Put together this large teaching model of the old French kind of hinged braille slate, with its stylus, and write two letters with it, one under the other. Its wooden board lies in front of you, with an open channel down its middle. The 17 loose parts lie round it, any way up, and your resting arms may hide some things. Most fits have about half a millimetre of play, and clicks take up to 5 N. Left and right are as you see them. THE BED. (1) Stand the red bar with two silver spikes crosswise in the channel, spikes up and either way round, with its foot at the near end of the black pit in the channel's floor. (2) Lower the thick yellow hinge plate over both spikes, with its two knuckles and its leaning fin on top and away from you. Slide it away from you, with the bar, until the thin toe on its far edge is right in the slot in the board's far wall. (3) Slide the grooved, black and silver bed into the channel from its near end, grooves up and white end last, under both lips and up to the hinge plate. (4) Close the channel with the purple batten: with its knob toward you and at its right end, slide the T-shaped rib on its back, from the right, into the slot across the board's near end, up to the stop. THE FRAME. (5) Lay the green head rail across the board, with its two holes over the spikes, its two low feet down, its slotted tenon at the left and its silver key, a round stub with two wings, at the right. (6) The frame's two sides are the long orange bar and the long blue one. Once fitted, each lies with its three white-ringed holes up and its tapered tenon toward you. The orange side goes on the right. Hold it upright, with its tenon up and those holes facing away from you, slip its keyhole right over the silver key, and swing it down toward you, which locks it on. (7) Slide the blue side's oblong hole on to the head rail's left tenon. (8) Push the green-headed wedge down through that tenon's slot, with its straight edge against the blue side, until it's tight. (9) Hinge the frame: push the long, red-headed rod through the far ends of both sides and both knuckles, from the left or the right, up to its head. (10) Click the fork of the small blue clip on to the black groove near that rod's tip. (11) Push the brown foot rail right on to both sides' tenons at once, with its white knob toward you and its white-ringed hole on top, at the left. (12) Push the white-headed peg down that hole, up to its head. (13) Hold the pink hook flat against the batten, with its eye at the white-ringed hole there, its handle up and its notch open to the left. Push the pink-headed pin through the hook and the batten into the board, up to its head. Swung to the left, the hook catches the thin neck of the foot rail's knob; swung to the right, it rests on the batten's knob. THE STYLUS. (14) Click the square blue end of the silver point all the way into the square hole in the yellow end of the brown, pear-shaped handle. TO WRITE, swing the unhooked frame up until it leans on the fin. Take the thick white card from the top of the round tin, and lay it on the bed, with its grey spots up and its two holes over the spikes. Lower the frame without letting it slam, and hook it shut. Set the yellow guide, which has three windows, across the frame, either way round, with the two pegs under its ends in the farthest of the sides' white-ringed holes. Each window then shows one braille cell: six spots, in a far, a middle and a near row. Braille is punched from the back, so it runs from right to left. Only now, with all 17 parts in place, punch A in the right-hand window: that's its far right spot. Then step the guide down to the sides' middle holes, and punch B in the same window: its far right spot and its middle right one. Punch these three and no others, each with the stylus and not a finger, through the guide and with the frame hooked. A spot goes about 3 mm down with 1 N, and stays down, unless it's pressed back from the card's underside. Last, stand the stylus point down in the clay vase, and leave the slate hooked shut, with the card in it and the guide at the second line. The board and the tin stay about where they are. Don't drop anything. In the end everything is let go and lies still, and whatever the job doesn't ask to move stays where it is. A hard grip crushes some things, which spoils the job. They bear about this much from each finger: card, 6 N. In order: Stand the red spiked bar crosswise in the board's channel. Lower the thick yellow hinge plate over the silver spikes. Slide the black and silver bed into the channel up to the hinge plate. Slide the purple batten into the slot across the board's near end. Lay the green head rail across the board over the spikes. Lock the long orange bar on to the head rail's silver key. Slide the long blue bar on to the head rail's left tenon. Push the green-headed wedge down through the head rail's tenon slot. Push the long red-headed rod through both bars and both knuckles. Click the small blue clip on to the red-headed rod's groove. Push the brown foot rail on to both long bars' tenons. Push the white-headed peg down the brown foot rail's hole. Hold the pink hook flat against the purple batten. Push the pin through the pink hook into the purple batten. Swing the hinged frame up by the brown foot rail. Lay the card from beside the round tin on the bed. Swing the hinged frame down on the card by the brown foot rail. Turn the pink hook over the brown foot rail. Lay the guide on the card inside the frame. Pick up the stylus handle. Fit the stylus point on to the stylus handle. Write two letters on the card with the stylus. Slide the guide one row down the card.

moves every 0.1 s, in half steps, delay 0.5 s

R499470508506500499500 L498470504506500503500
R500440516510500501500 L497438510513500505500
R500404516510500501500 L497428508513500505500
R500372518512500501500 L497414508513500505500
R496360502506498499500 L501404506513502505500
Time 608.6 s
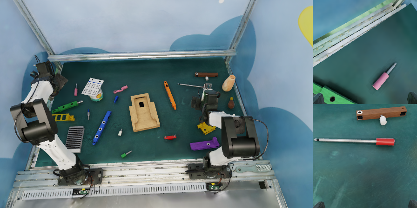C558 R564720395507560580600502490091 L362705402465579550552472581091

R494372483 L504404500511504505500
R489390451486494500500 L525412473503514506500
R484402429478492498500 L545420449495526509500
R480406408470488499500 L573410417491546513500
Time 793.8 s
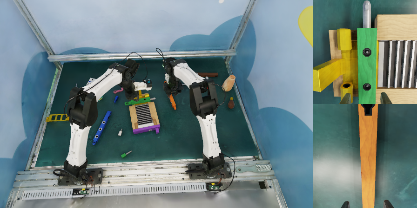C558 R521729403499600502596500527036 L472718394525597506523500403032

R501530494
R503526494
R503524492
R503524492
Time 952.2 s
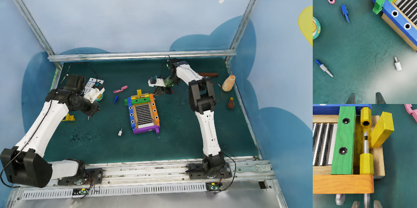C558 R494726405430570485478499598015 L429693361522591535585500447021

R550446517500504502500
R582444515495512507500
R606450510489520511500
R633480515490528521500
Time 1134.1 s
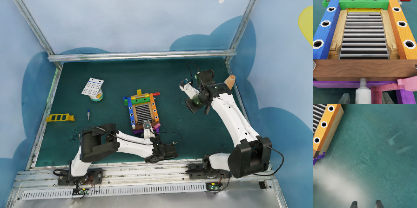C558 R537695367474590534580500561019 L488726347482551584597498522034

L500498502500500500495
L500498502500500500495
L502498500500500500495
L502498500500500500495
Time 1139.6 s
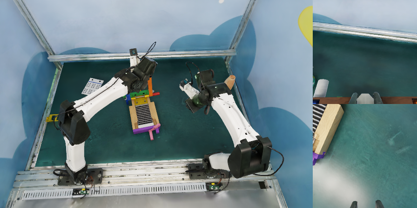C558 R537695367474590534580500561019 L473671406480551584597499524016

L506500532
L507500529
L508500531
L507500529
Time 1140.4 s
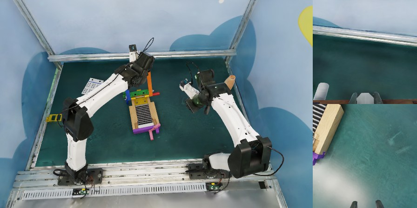C558 R537695367474590534580500561019 L472672412479551584597500524016

L508498517
L508498517
L508498517
L510498517
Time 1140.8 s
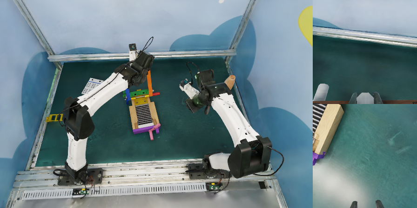C558 R537695367474590534580500561019 L471672414479551584597500524016

L510498517
L510498515
L509498511
L509496511
L509496511
L509496511
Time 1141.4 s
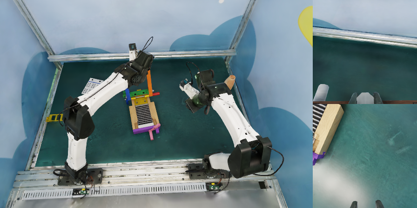C558 R537695367474590534580500561019 L471672415480551584597500524016

L509496511
L509496511
L509496509
L509496505
L510496503
L510494501
L508494501
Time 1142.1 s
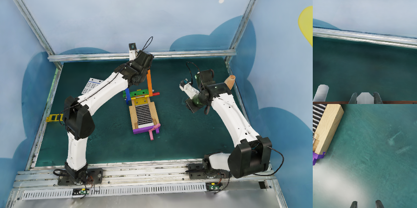C558 R537695367474590534580500561019 L471672416480551584597500523016

L508494501
L508494501
L508494501
L508494501
L508494501
L508494501
L512488501504502496520
L514482500505502493520
L514482498505502493512
L512484499505502493500
L509466489507502491500
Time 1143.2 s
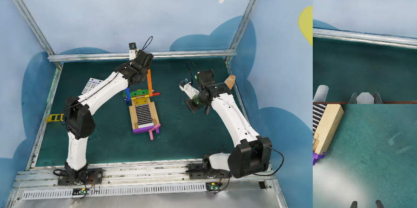C558 R537695367474590534580500561019 L471673416480551584597500523016

L508444479511502489500
L506442467509502491500
L507440457509502491500
L503424451507502493500
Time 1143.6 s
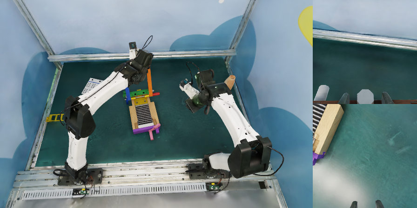C558 R537695367474590534580500561019 L472672417481550584597499523035

L500414448507500493500
L488424467500498500500
L478436482492498505500
L455446493483500512500
L436476501472502521500
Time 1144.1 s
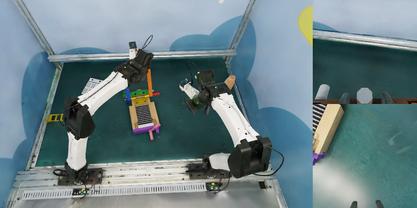C558 R537695367474590534580500561019 L472670415482550585598498522035

L402524505455508531500
L379548499444514536500
L362574489434524536523
L355586484427530532523
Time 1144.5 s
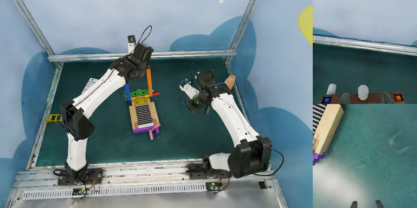C558 R537695367474590534580500561019 L473657413484548586598496520035

L361604479424536523535
L371610478425540514524
L393624478430540504522
L409634478433540495510
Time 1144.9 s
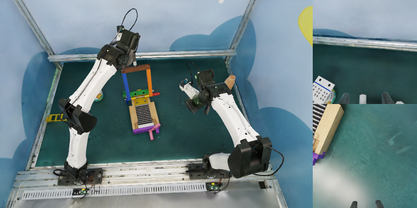C558 R537695367474590534580500561019 L456655417478559578597510520040

L434620471449538490505
L450602467462534486500
L472598469476528487500
L488574481492522485500
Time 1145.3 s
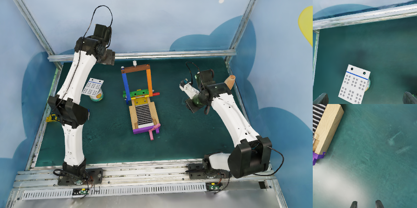C558 R537695367474590534580500561019 L428668418476579556596526505083

L503538492507516487500
L508514503513512490500
L513508507509508493500
L513512505504504496500
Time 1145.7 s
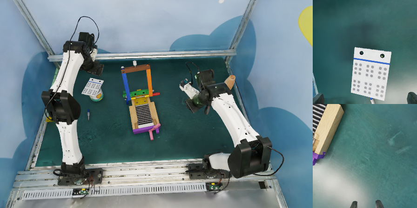C558 R537695367474590534580500561019 L411691414484594532597522485090

L510504501
L509506493
L509506491
L509508489
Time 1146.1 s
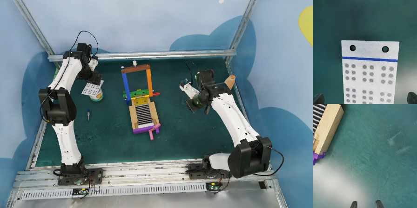C558 R537695367474590534580500561019 L409704412490596527596516478090

L509508489
L509508487
L509508487
L509508487
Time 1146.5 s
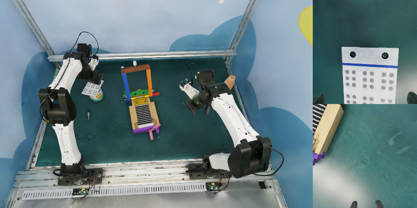C558 R537695367474590534580500561019 L409704414490595529596517477090

L509508487
L509508487
L509508487
L509506489
L507500491
L506496495
L506494495
L504494498
L504492498
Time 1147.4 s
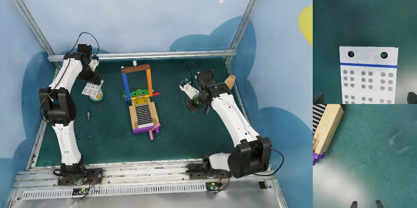C558 R537695367474590534580500561019 L409705413491595528596516477090

L504492498
L504492498
L504494498
L504494498
L504494498
L504494498
L504494498
L502494496
L500502500
L500512502
L500522504
L503530506504500498500
L501530510
L502524514
L500514518508500499500
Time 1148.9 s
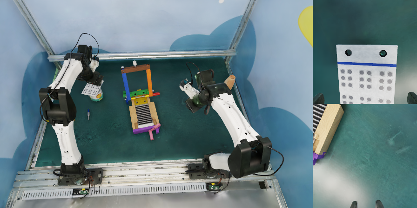C558 R537695367474590534580500561019 L410707413491596527596515476090

L500516516506500499500
L495514513
L493514513
L491512511
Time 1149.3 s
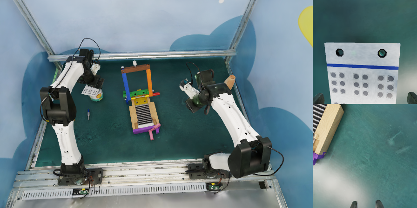C558 R537695367474590534580500561019 L410712412492596525596514476090

L487514510500500498500
L487516508497500492500
L487518508496502486500
L491518507494502483500
